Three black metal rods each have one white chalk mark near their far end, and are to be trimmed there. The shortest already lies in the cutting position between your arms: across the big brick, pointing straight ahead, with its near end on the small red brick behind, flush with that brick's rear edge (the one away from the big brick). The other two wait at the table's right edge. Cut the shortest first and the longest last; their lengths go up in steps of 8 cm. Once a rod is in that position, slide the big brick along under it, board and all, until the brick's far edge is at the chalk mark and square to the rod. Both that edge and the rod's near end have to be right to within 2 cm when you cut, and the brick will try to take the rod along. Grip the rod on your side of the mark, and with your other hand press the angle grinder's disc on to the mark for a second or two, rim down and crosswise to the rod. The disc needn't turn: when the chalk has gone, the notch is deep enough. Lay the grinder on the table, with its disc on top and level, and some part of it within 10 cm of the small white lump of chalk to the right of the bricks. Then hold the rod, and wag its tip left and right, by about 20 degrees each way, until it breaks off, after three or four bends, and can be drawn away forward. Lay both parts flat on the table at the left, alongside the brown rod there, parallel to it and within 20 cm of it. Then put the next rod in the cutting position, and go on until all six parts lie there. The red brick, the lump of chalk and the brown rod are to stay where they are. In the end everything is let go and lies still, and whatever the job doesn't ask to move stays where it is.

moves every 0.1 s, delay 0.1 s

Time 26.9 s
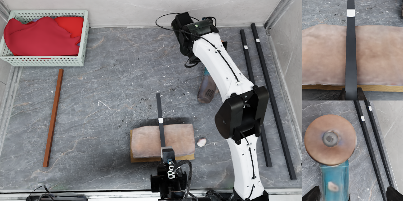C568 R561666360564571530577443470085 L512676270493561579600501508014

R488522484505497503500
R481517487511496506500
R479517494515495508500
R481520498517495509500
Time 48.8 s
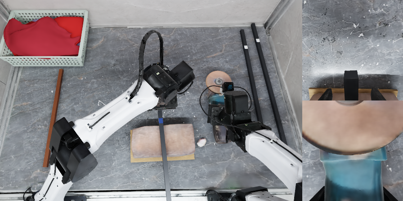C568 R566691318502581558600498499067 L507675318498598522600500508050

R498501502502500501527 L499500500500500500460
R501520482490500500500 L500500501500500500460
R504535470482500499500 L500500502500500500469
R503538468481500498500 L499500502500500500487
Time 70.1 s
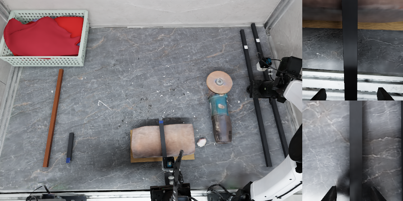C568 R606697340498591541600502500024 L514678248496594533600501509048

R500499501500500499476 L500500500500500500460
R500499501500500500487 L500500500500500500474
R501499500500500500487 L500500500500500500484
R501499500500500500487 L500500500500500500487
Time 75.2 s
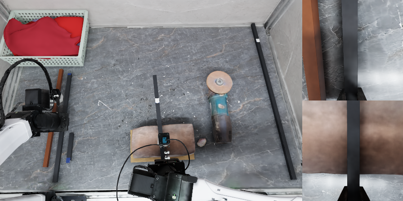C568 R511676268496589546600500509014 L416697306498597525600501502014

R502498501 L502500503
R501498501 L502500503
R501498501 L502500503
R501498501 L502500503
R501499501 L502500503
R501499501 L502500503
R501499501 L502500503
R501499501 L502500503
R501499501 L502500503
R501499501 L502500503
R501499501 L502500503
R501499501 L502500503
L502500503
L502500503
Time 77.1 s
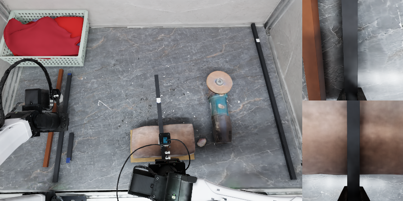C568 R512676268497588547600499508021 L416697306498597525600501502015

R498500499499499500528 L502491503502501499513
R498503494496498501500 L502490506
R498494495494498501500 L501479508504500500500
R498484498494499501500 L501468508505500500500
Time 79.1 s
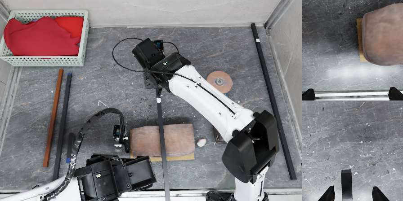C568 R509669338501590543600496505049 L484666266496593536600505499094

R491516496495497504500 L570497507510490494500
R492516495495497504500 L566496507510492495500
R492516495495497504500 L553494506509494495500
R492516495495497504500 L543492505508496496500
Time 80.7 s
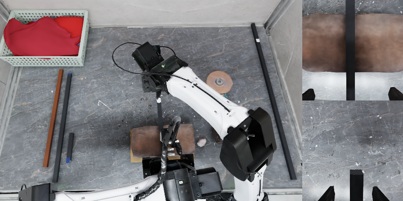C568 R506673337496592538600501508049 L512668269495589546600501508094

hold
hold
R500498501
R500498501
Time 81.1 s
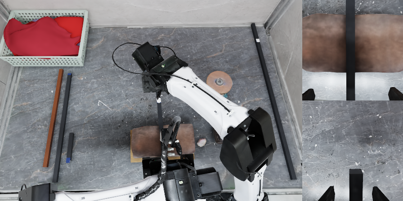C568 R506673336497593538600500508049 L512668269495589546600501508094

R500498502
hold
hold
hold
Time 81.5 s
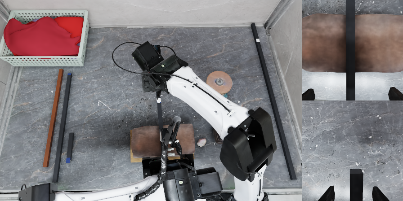C568 R506673337496592538600501508049 L512668269495589546600501508094

hold
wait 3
R500500500501500500460 L500510500
R500500500501500500460 L500521500
R501500500500500500469 L499537500
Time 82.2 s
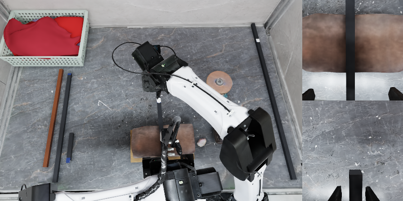C568 R506673337497592539600500508014 L512670269495589546600501508094

R501501500500500501486 L500546500
R501500500500500501487 L503545501
R500501500500500501487 L506542502
R500499500 L507530506
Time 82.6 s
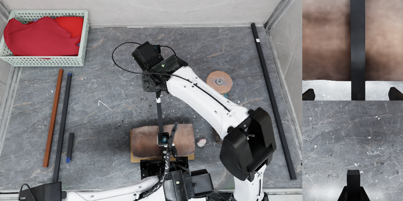C568 R506673337497592539600500508014 L510681268494589545600502508094

R500497500 L505520510501500498500
R500497500 L504511513
R500496500 L501508514502500500500
R500497500 L497507516
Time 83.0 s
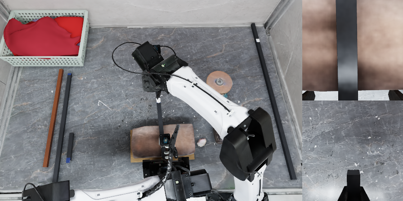C568 R506673337497592539600500508014 L512684269498589546600499507094

R500497500 L496507517502499502500
R500497500 L495507518503498502500
R500497499 L495506522503497502500
R500497500 L494506527504497501500
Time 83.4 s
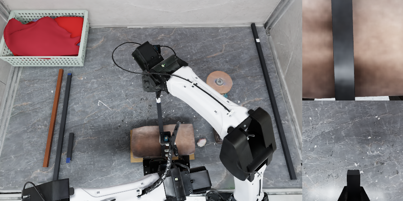C568 R506673337497592539600500508013 L512684270498589546600500506094

R500497500 L493505532504496501500
R500497500 L493504539505495501500
R500497500 L493503546507495501500
R500497500 L492502552509494501500
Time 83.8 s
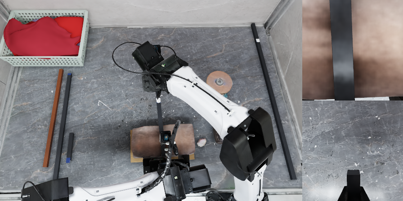C568 R506673337497592538600500508013 L512684270498590543600499505094

R499497499 L492502559511494501500
R499497498 L491501565513493501500
R499497497 L491500571515492500500
R499497498 L491498573517491500500
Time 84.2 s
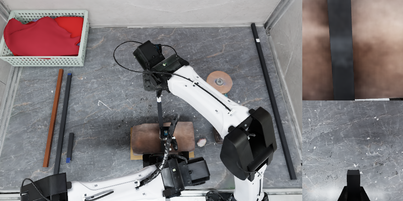C568 R507673338497592539600500507014 L512684275499591540600499505094

R499497498 L491497570518492501500
R499497498 L491497567518492501500
R499497498 L491496566518492502500
R499503499 L491495567519491501500
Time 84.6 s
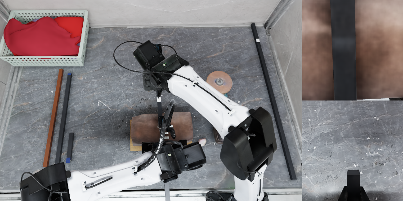C568 R507673338497592539600500507014 L511684283499591542600498506094

R499508499 L491494569519491501500
R499508499 L491493563519491501500
R500507499 L492493557518491501500
R499505499 L492493551517491501500
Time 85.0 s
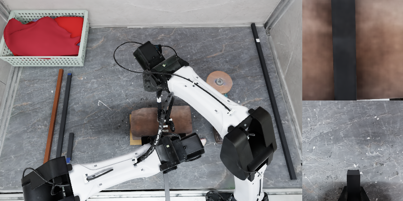C568 R507674337497592539600500507014 L511685288499590544600498506094

R499504499 L492493547517492500500
R499504499 L492493546517492500500
R499504499 L492493547517492500500
R499503499 L492493547517492500500
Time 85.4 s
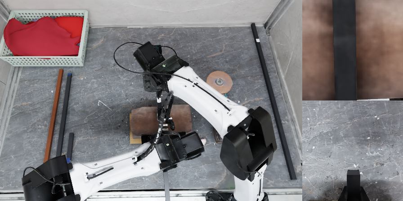C568 R507674337497592539600500507014 L511685288498590544600499506094

R499503499 L492493546517492500500
R499503499 L492493546517492500500
R499503499 L492493547517492500500
R499503499 L492493546517492500500
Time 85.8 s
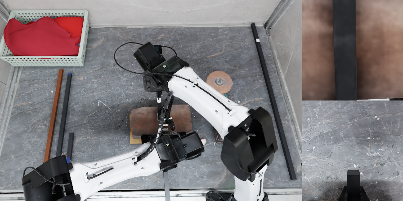C568 R507674337497592539600501507014 L511685288498590544600499506094

R499503499 L492493546517492500500
R499503499 L492493546517492500500
R499503499 L492493546517492500500
R500503499 L492493546517492500500
R500503499 L492493546517492500500
R499503499 L492493546517492500500
R499503499 L492493546516492500500
R500502499 L492493546517492500500
R499502499 L492493546517492500500
R500503499 L492493546517492500500
R500502499 L492493546517492500500
R500502499 L492493546517492500500
R500500499 L492493550517492500500
R500498499 L492493553517492500500
L492493556517492500500
L492493558517492500500
R500498500500499499540 L492493558517492500500
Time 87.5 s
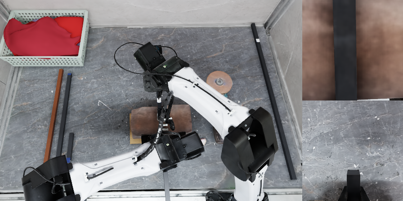C568 R507674337497592539600501507014 L511685288498590544600499506094

R500498499500499499540 L492493557517492500500
R501498500500500499540 L492493556517491500500
R504498504500501499540 L493493553517491500500
R505497506501501500537 L493493552517491500500
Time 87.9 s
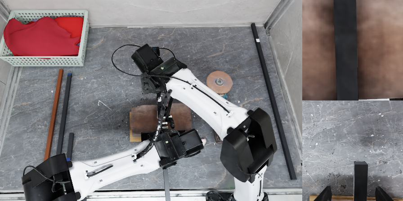C568 R506674335496593538600500509075 L511685290498590544600499506094

R504497506501501500519 L493493552517491500500
R502497506 L493493552517491500500
R501497506 L493493552517491500500
R500498504 L493493552517491500500
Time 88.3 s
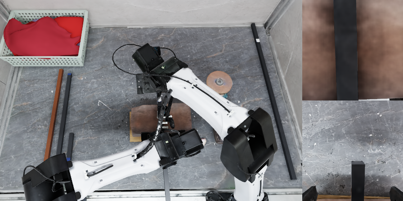C568 R506674336496592538600501508093 L511685290498590544600499506094

R500500502 L493493552517491500500
R503492499501500499500 L495497519508495501500
R505482498502501499500 L498500486500499502500
R514466492505501498500 L498492489513499503460
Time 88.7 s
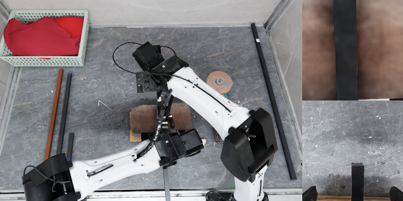C568 R506673336496592538600501508093 L511685290498590544600499506094

R524453486508502498500 L497485494526498503460
R544454472511502498500 L497478500536498503474
R560463461513502497500 L497470509542497500495
R570481456513502497500 L499470515534496497500
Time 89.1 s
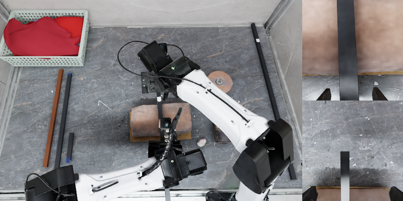C568 R517663328499590543600498507093 L510683285493576565600506503051

R568491461514502497500 L499475516523496495500
R564497465515502498500 L499481514514496495500
R562498466515501498500 L499486510509497496500
R562497466516501498500 L498490508506497497500
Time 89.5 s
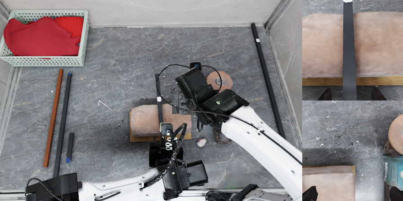C568 R540663313503586551600495503093 L510679287493564576600504505051

R562497466515500498500 L498492507504498497500
R556505470514500498500 L498493505503498497500
R549513475513499497500 L499495502
R528523487508497498500 L499498502
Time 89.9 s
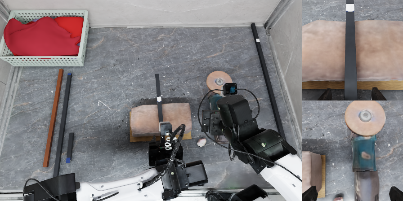C568 R562665301507579561600493498093 L510677288494562579600501507051

R511527499505495499500
R498517508504495500500 L499502500
R494508509505495501500
R494501507505497502500
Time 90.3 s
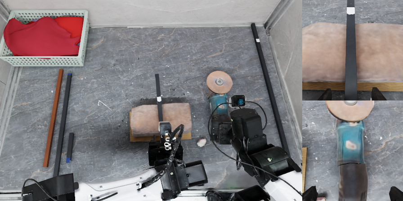C568 R566672299508578562600491500093 L510677288494561579600501507051

R495498505505498502500
R496500503504498502500
R497501502503498502500
R498501502503499501500
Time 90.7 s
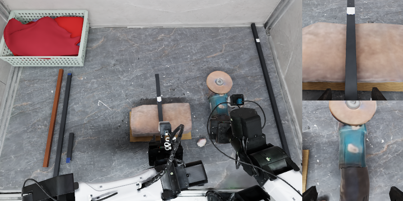C568 R565672300506577564600492501093 L510677288494561579600501507051

R498499502
hold
hold
hold
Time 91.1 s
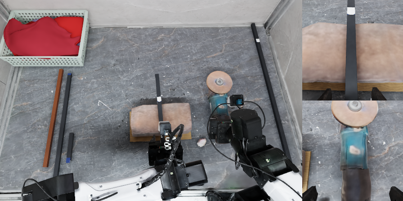C568 R564671301505576565600492501093 L510677288494561579600501507051

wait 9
R502507506498500501500 L500501502
R503514514496500503500 L500500504
R503524523494499504500 L500500504500500500460
R501527530495498506500 L500501502500500501460
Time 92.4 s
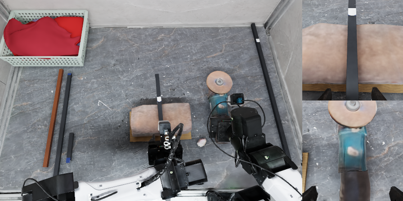C568 R566675303507578562600492499093 L510677289493561579600501508033

R497527533498496506500 L502501500500501501468
R495523536503496505500 L501501500499501501487
R494516532505496504500 L501501500499501500487
R494513527505497503500 L501501500499500500487
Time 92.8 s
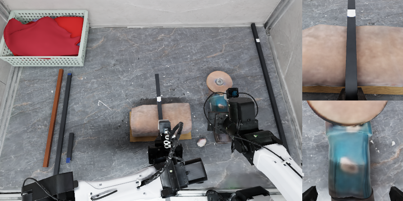C568 R567686311504582557600495500093 L510676290494561579600500508014

R496508521505497503500
R497507518504498503500 L500500499
R498505512503498503500
R497503508502498502500
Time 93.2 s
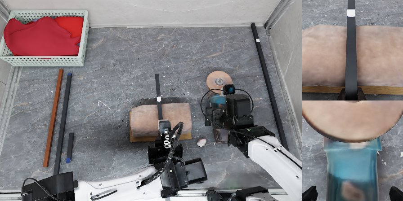C568 R567689315503581559600496501093 L510676290494561579600501507014

R497501505501498502500
R498501504
R498502503
R498502502
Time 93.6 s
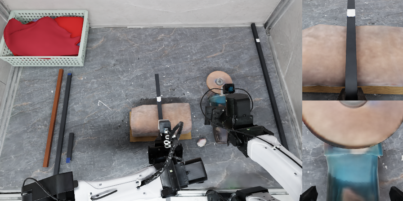C568 R566689316503580560600496501093 L510676290494562579600501507014

R498501502
R499499503
R499499502
R500498502
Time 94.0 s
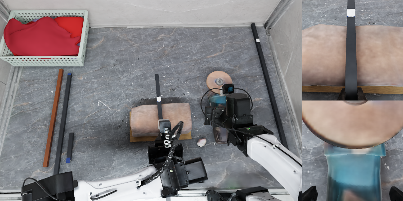C568 R566690316501580559600497502093 L510676290494562578600501508014

R500498502
R500498502
R500498502
R500498502
R500498502
R500498502
R500498502
hold
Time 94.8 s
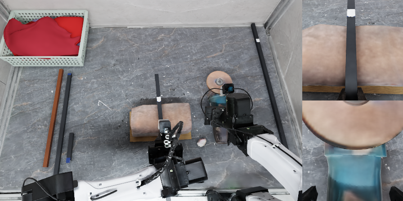C568 R566690317501580560600497502093 L510676290494562578600500508014

hold
hold
hold
R500502501500500500460
R500504502500500500460
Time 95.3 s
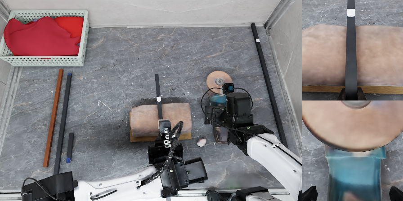C568 R566690317501580560600497502076 L510676290494562578600500508014

R500504502500500500460
R500503502500500500460
R500503502501500500460
R500503502501500500460
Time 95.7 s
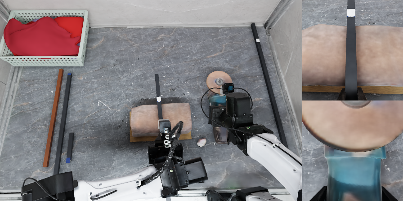C568 R566690317501580560600497502064 L510676290494562578600500508014

R500503502
R500503502
R500495502
R500487502
R500473502
R500459502
R500446503
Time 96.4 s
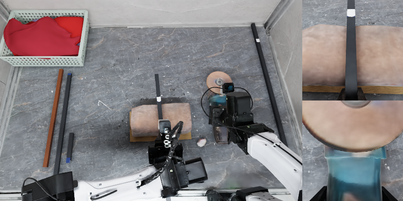C568 R566689315501583555600497503064 L510676290494562578600500508014

R499433507506500500490
R499428515511500501490
R499423526517501501490
R498428534523501502490
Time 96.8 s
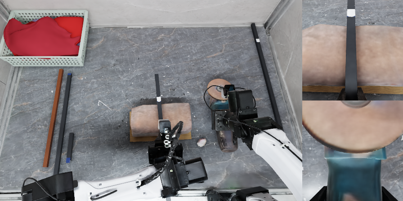C568 R567685307502592540600496504064 L510676290494562578600500508014

R498433539526501502490
R498438540527501502490
R498441539526501502490
R497441540526501502490
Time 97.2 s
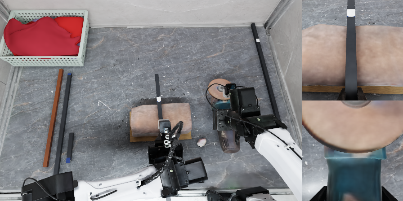C568 R567683307502592539600496504064 L510676290494562578600500508014

R497441542527501502490
R497442542527501502490
R498450537524501501490
R499464530519501501490
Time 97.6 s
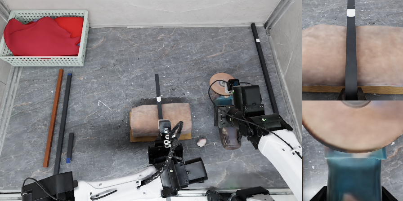C568 R566674311501587549600497503064 L510676290494562578600500508014

R500479523513501500490
R500490516509500500490
R499494513507500500490
R499494512506500500490
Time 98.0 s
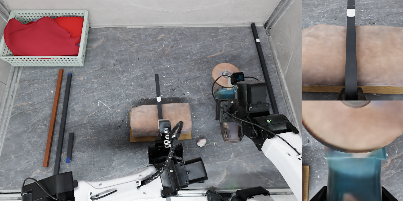C568 R566670314501584555600497502064 L510676290494562578600500508014

R499495511506500500490
R499496509505500500490
R499497508504500500490
R499498507503500500490
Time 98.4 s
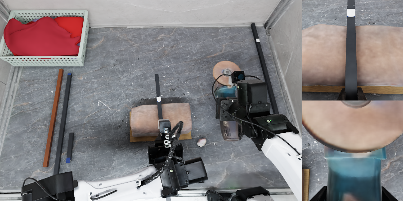C568 R566669315501582557600497502064 L510676290494562578600500508014

R499498507503500500490
R497489510508494493490
R494479512513487486490
R491470515519481479490
R489461516523477476490
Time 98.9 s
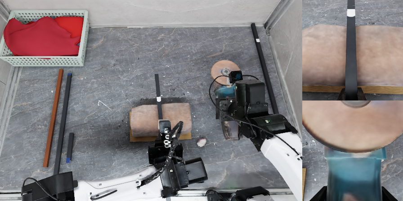C568 R565668316504580560598486511064 L510676290494562578600500508014

R490455517526476474490
R493452518527476473490
R494451520528477472490
R493450521529477472490
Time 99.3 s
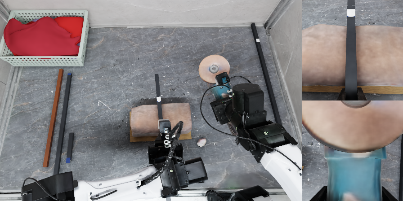C568 R562660318503568573586460533064 L510676290494562578600500508014

R491447521530476473490
R488443522532475474490
R486436523534474475490
R482430524535473476490
